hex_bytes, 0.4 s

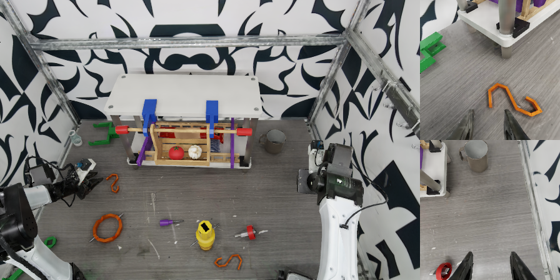R 292 661 388, 8 81 58, 99 -2 -10, 43. L -438 824 497, 50 52 69, 73 16 -66, 35. Camera 889, 0 77 63, 100 1 0

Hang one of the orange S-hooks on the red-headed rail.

8048067FD7FB7E980A8637707E28317CE795716A3F
